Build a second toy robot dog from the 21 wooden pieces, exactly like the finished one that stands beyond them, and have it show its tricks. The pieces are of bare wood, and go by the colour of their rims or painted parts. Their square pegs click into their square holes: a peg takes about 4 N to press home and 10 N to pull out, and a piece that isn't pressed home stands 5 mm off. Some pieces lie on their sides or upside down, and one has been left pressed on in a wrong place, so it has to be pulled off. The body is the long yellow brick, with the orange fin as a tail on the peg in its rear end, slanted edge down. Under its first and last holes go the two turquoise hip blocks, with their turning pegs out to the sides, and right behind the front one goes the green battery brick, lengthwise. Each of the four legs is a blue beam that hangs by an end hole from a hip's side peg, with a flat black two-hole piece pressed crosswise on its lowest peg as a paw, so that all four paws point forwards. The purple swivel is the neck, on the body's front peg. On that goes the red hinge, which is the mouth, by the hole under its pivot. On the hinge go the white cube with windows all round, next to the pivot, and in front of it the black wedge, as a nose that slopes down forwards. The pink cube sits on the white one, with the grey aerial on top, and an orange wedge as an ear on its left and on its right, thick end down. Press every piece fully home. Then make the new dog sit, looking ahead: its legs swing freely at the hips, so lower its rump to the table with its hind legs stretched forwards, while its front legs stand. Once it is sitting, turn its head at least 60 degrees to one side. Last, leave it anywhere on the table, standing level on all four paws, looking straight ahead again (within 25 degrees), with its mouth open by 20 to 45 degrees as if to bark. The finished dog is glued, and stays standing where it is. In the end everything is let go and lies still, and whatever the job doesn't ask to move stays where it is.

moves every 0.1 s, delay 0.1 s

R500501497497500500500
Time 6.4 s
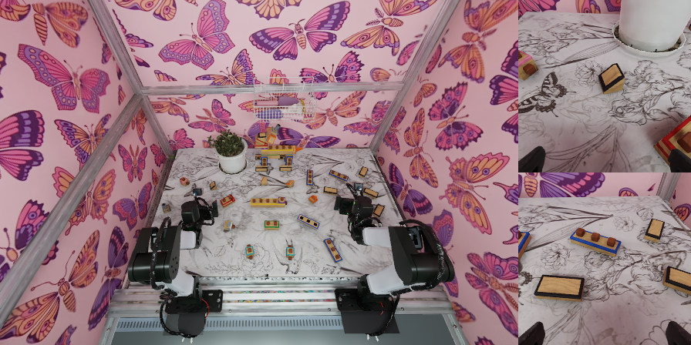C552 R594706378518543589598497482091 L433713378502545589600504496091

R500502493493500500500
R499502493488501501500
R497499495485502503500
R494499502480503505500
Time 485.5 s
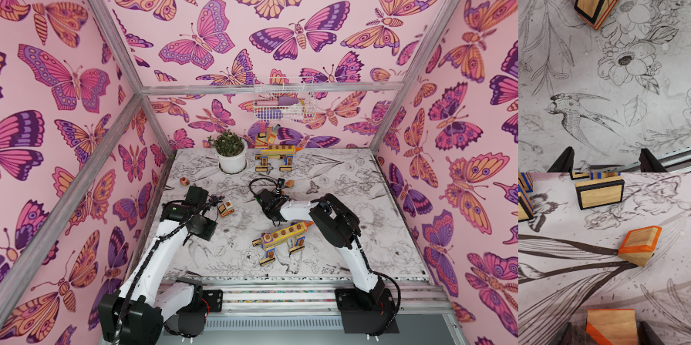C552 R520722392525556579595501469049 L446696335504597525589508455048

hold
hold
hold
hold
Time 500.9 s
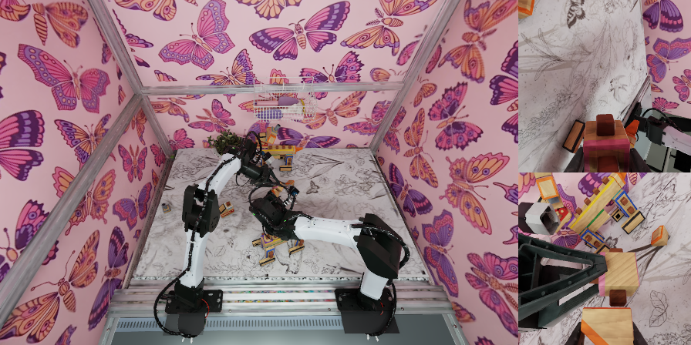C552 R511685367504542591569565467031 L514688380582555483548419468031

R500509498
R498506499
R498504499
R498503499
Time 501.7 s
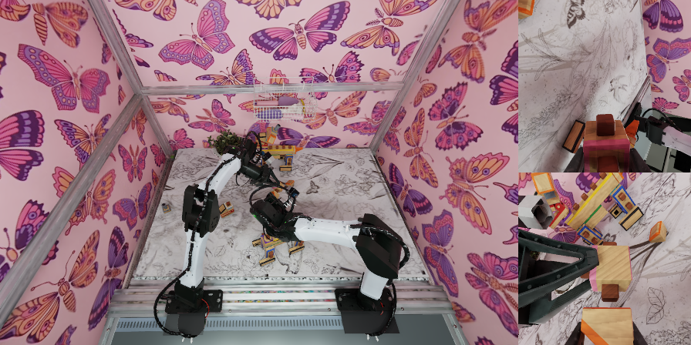C552 R511687366502543590569565467031 L514688380582555483548419468031

hold
R502502503
R504502505
R504502505
R504502505
R503501504
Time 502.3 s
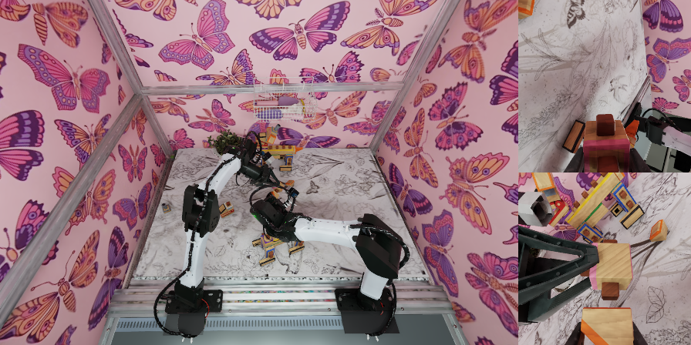C552 R511687366502543590569565468031 L514688380582555483548419468031

R503500504
R503501503
R503501503
R503501503
R502501502
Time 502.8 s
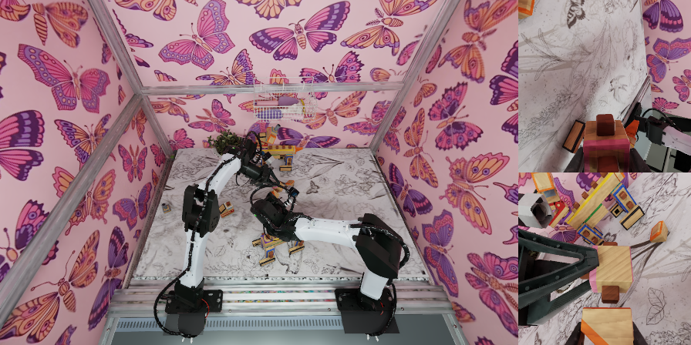C552 R511687367502543590569565468031 L514688380582555483548419468031

hold
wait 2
R501500502500501500490
R502500504
R503501506
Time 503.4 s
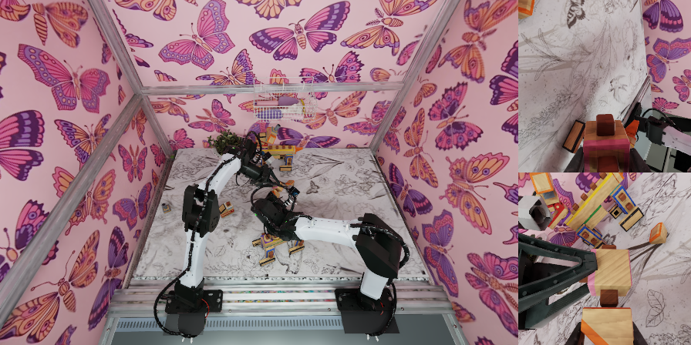C552 R512687367502543590569564468031 L514688380582555483548419468031

R503500507
R501500506
R500500504
R499500502
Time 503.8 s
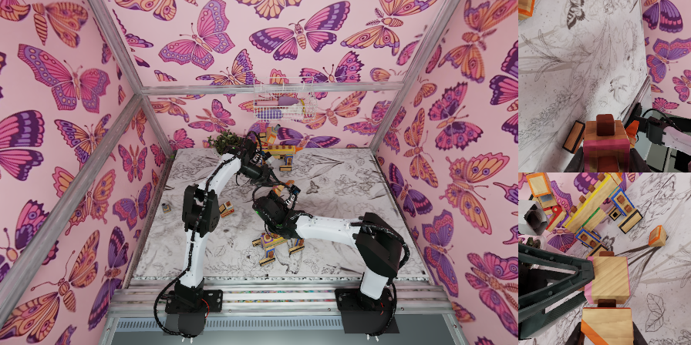C552 R513688369503543590569564467031 L514688381582555483548419467031

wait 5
R507497506503505500490 L499502493495499501490
R516495511506509499490 L498503486490498501490
R523492515507512499490 L498504480486499502490
R530488518508515499490 L497504473483500503490
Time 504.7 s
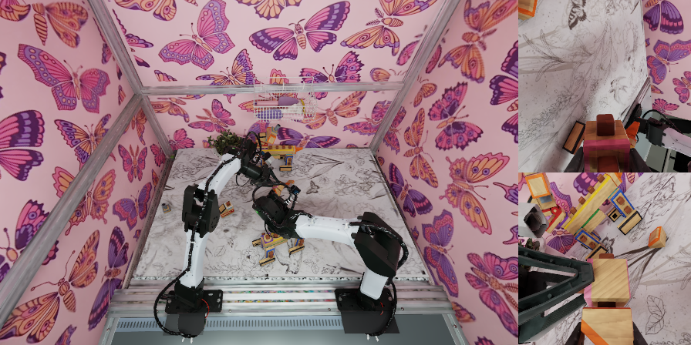C552 R513688370504543590569564467031 L514688381582555483549419469031

R529488517507514499490 L498503474484501503490
R528488515507513498490 L498503474484501503490
R528488515507513498490 L498503474485501503490
R528488515507513498490 L498503474485501503490
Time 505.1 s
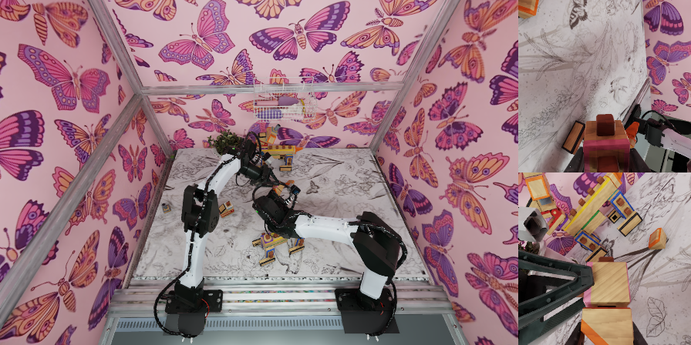C552 R513688370504542591569565467031 L514688381582555484549418470031

R528488515507514499490 L498503474485501503490
R528489515507513499490 L498503474485502503490
R511494503504506499490 L498501487492501501490
R495500492501500500490 L499499501500500499490
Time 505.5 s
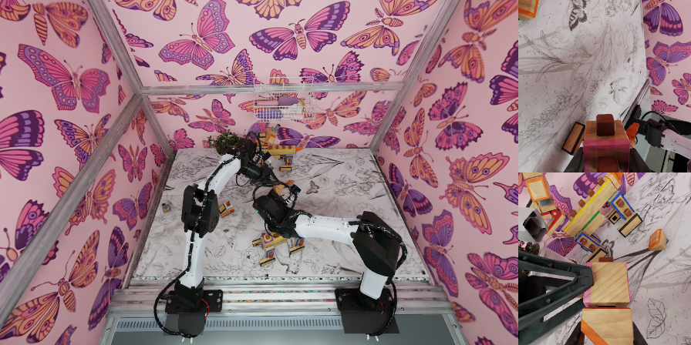C552 R513688370504542591569565467031 L514688381582555484549418469031

R496500492
R497499493
R499499495
R498499495
R498499495
R499499495
R499499495
R499499496
R499499497
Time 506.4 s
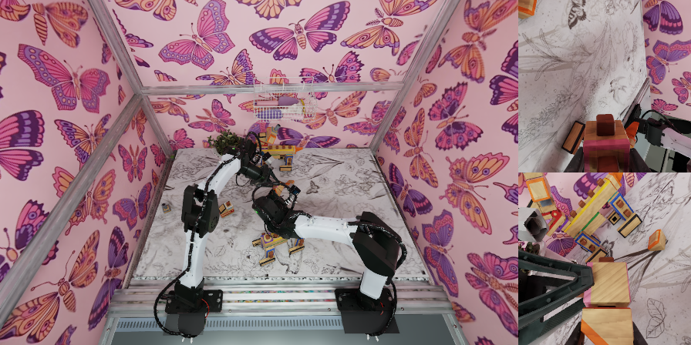C552 R513688370505541591569565467031 L514688380582555483548418469031

R499499498
R498499498
R498500499
R498499499
